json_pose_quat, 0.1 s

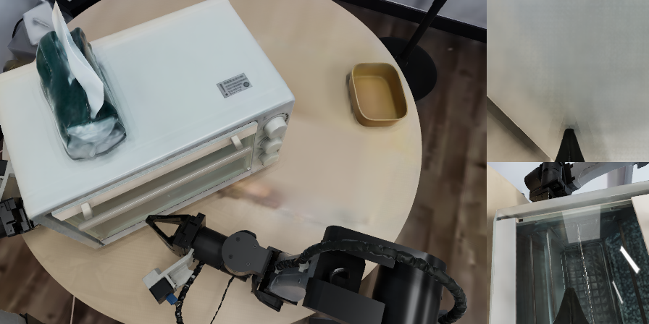R 212 138 128, 44 90 1, 14 -8 99, 0. L 269 330 81, 39 -91 -16, -29 -28 91, 0. Camera 58 -3 730, 40 -4 -92, -5 -100 2
{"right": {"position": [0.212, 0.138, 0.128], "rotation": [0.103, 0.216, 0.670, 0.703], "gripper": 0.000}, "left": {"position": [0.269, 0.330, 0.081], "rotation": [0.600, 0.760, 0.006, 0.250], "gripper": 0.000}}

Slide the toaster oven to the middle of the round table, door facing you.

{"right": {"rotation": [0.103, 0.217, 0.670, 0.703]}, "left": {"position": [0.283, 0.294, 0.086], "rotation": [0.624, 0.743, -0.004, 0.241]}}
